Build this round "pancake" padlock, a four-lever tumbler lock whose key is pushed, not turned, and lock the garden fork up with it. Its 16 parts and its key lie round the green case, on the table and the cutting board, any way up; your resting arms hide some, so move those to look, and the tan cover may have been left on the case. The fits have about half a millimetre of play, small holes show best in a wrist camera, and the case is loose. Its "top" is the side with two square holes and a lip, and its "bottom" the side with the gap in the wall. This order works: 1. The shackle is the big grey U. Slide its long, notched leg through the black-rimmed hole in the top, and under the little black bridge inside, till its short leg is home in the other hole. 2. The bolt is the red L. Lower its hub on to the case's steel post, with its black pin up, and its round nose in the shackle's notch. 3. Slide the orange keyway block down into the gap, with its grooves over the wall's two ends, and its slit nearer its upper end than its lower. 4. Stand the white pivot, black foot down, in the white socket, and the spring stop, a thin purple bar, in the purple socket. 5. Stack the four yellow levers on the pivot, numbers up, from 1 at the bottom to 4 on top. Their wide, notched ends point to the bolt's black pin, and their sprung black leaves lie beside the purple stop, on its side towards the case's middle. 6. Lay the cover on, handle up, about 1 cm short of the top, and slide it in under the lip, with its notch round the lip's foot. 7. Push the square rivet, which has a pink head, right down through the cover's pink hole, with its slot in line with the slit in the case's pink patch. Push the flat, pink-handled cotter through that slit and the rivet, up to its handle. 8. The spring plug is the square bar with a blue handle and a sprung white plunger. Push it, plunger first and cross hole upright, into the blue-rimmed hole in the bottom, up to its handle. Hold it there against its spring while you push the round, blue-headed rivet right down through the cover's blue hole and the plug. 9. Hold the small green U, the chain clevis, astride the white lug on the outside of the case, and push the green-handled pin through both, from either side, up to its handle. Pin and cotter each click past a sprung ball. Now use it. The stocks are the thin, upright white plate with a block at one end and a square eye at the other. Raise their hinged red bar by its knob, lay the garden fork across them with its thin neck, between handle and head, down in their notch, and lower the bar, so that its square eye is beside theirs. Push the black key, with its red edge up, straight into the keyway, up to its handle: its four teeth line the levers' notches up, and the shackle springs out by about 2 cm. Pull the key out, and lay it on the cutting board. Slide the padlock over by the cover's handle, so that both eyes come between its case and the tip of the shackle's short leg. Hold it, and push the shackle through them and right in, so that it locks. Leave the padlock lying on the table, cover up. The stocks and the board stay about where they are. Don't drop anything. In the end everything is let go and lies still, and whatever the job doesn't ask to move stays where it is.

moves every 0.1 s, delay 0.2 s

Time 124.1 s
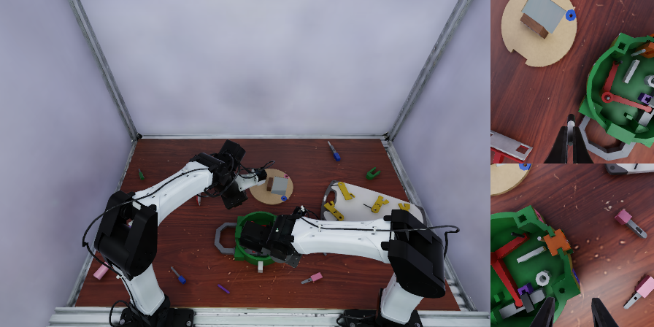C550 R527696336523587543587501450033 L494687368530592523534512407007

R505497493511492490500 L521514472493513503494
R506497494511492490500 L519514471493513504494
R504496493512492491500 L519513469493513504494
R500495489513489491500 L523515464493515504494
R502496492511492492500 L518512469493513504494
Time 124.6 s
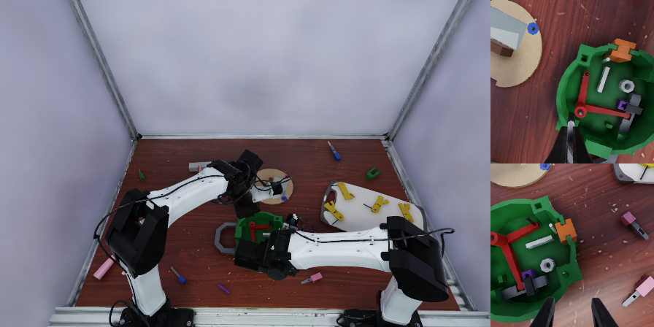C550 R523695331521582553593501462033 L503691360531594515520509402007

R503496493512492492500 L516512468494513504494
R503495493513491493500 L514512468494512504494
R501495490513490493500 L515513466494513504494
R501495491512491493500 L514513467494512504494
R501494493513492494500 L507516474495509504494
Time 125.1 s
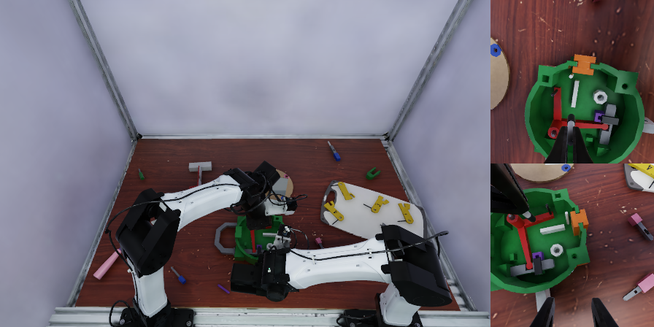C550 R519694324516576563597500476033 L512695349530595507503506400007

R502494493513492495500 L502517482495507503494
R502494493512492495500 L499518486496505503494
R503494495511493495500 L497520486495505503494
R504494498510495496500 L497520484495505504494
R506495502509497496500 L496516486496504503494
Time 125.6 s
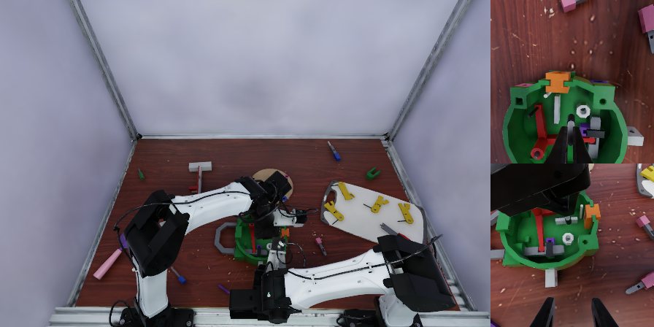C550 R515693319509571570599500487033 L516699344530595504497505400007

R507496501509497496500 L495512488496504503494
R507496500509496495500 L493510489496503503494
R506497498509495495500 L493509490496503503494
R505496499509495495500 L493509490496502503494
R507497502509497496500 L492509489496502503494
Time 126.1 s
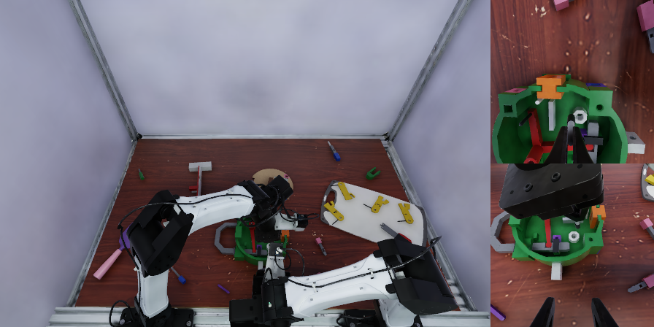C550 R514692316506568573600500492033 L517700343530595504495505400007

R508497504508498496500 L493508490496502503494
R509498506507499496500 L495505493497502502494
R509497506507499496500 L497502495498501502494
R509497506507499496500 L498501496
R509497506507499495500 L498501498
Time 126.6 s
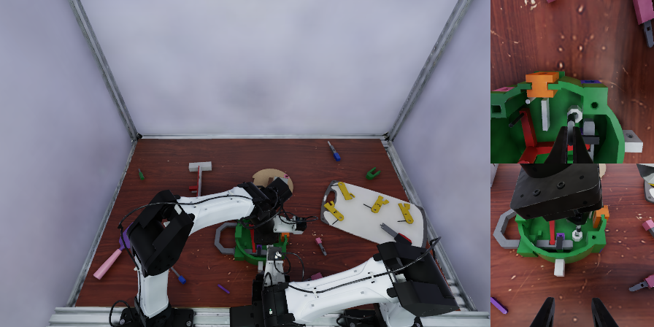C550 R513692315504567574600500494033 L516702341528596501493503400007

R507497504505500496500
R505497503504500497500
R504499502502500498500
R503500501 L501499502
R502500500 L501499502
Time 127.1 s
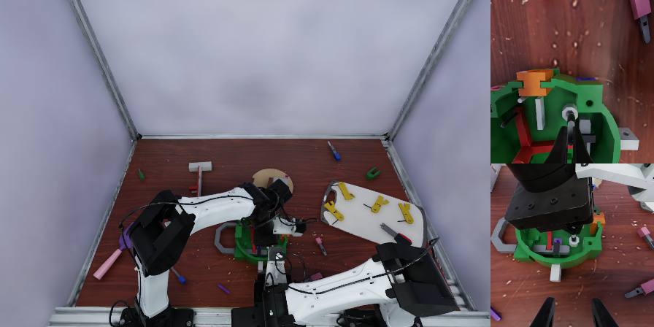C550 R515691317506563578600497495033 L515703340526597499493501400007

L501499502
L501499502
L501499502
L501499502
L501500502500499501494
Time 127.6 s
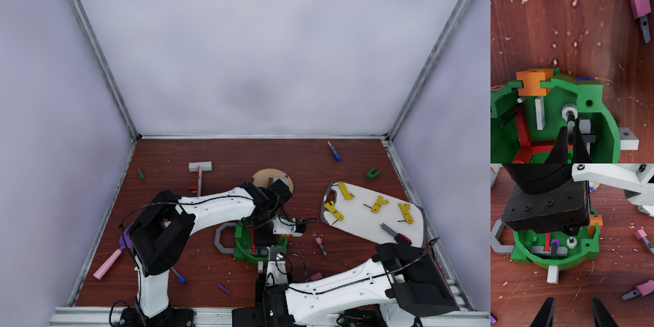C550 R515691317506562578600496495033 L515703340526597499492501400007

L501502502500499504494
L501502502500499503494
L500501501500499503494
L498500499
hold
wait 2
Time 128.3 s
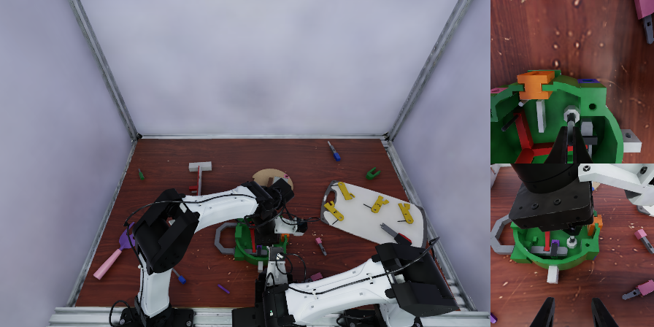C550 R515691317506562578600496495033 L516703341524597498493500400007

hold
hold
hold
hold
hold
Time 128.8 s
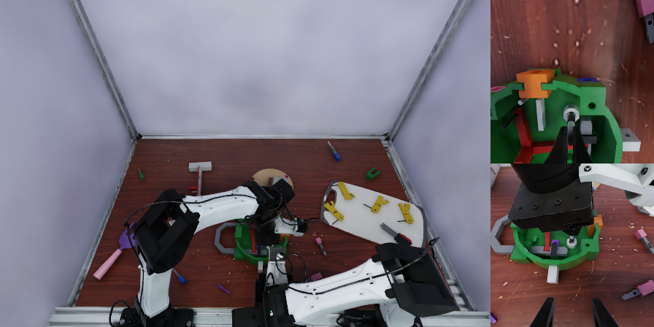C550 R515691317506562578600496495033 L515703341523597499493501400007

hold
L500499500500500499494
L500499500500500498494
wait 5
L499499499
L500497499
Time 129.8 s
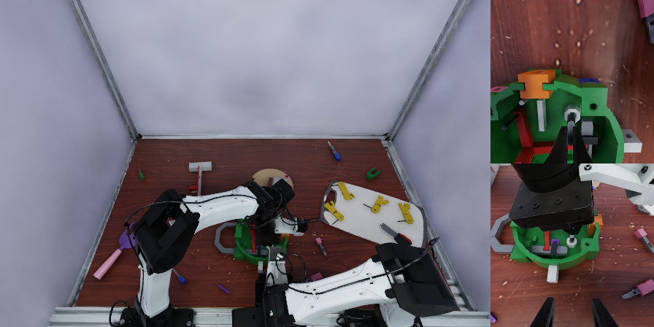C550 R515691317506563578600496495033 L515704341523597499493501400007

L501496500
L501496500
L500497500
L500497500
hold
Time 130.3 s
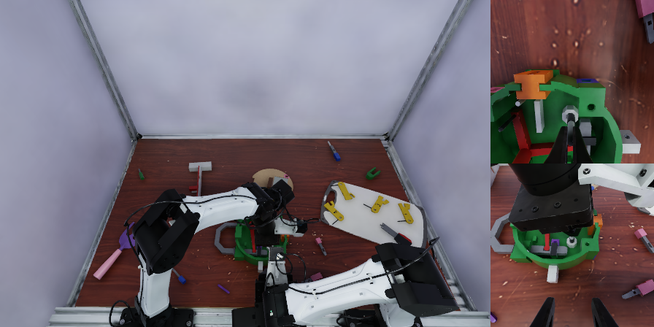C550 R515691317506563578600496495033 L515704340524597499493500400007

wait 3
L500501500500500501494
L500502500500500503494
hold
L499502501
L499502503
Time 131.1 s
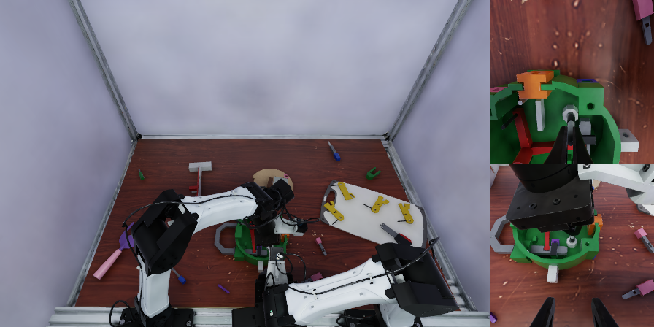C550 R515691317506563578600496495033 L515703340524597499493500400007

L500501503
L500502503
L500503502
L499505501
L499505500
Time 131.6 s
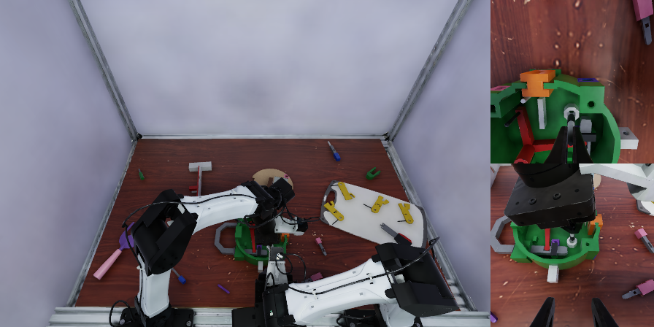C550 R515691317506563578600496495033 L516702341524597500493501400007

L499503499
L500501500
hold
hold
L501500499
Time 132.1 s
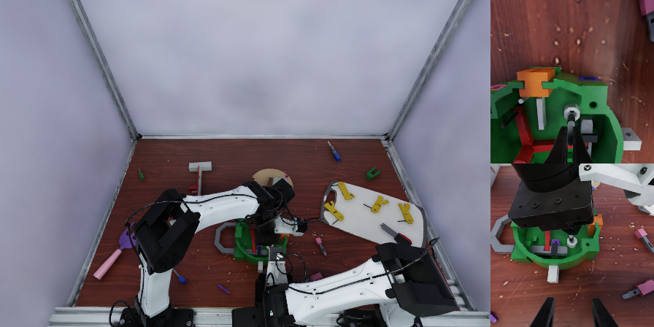C550 R515691317506563578600497495033 L515703341522598499494501400007

L502499498500500499494
L502499499
L502499499
L502499499
L502499499
L502499499
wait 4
L501501500
L501503500
L500505499
L499506499
L498507498
L497507497
L496507496
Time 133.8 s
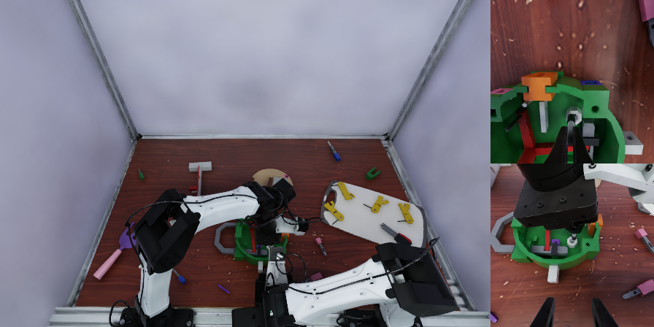C550 R515691317506563578600497495033 L516703342524597501494502400007

L496507496
L496507496
L497505497
L497505497
L497505497
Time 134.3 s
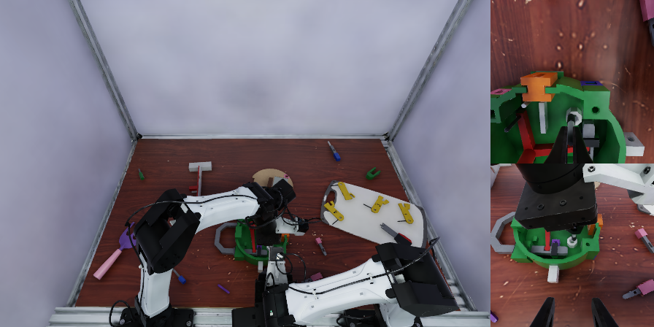C550 R515691317506563578600497495033 L516704342524597501494502400007

L497505497
L497505497
L497504497
L497505497
L497505497
L497505497
L497504497
L497502498
L497499498
L498496498499500502494
L498494499499500503494
L498494499499500503494
L499494500
L501493502
L501493503
L501494503
L500496502
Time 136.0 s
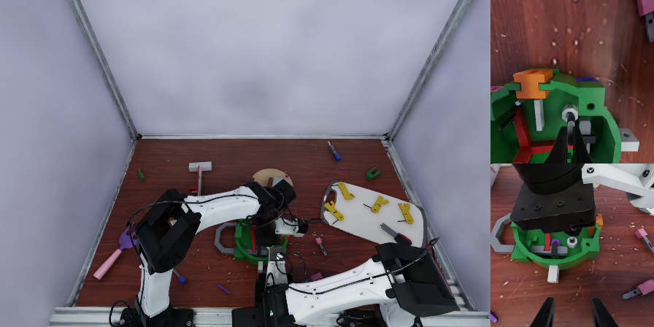C550 R515691317506563578600497495033 L516703341522598499493500400007

L500498502
L501498502
L501499502
hold
hold
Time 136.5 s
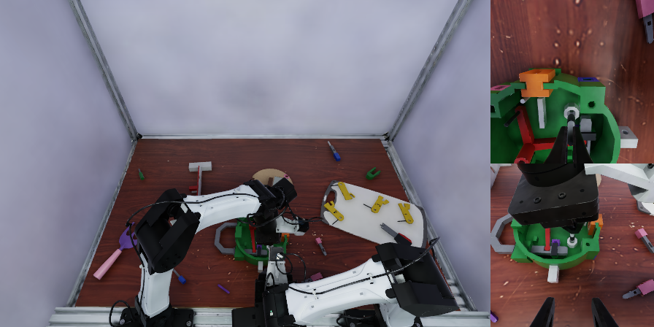C550 R515691317506563578600497495033 L516702341521598499494501400007

hold
L500502500500500498494
L499505500
L499505500
L498504499
L498503499
L498502499
L498503499
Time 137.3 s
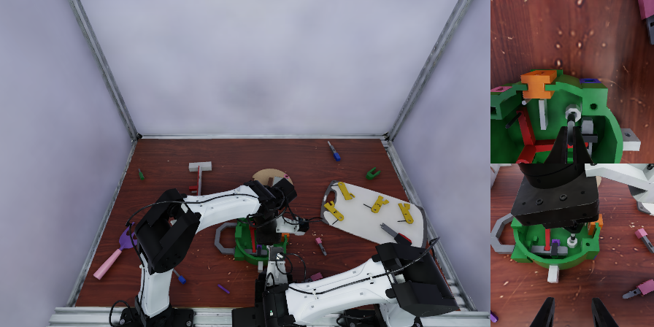C550 R515691317506563578600497495033 L516702341522598500494501400007

L498503498
L499501498
hold
L501498500
L501498499
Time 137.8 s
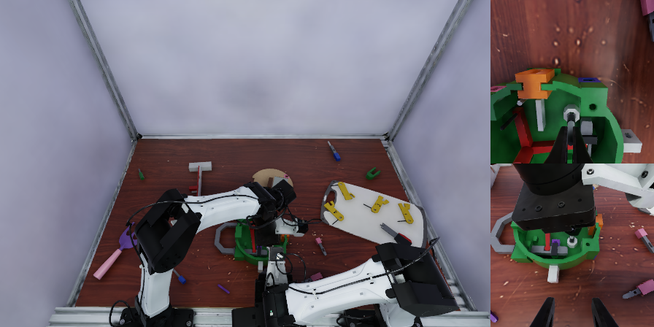C550 R515691317506563578600497495033 L515704341522598500494501400007

L500498499
L500497500
L500497500
L500497500
L501498500
L501500499500500501494
L501502500
L501504500501500502494
L500504501
L500504502
L500504502
L500504502
L500504502
L500504502
L500504502
L500503501
L500503501
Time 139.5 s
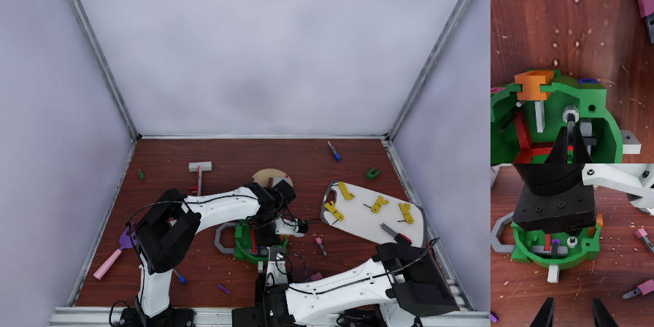C550 R515691317506563578600497495033 L516704341522598500494501400007

L501503500
L501503501
hold
hold
hold
